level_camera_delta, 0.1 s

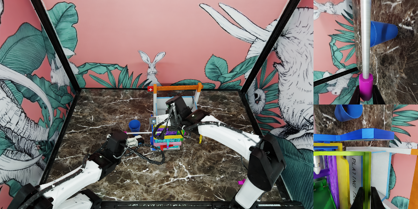R 65 699 503, -29 74 61, -5 -65 76, 10. L -164 744 438, -5 49 87, 1 87 -49, 16. Camera 887, 1 76 64, 100 -1 0

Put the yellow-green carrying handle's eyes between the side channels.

R500500500500500500490 L516501500499499499486
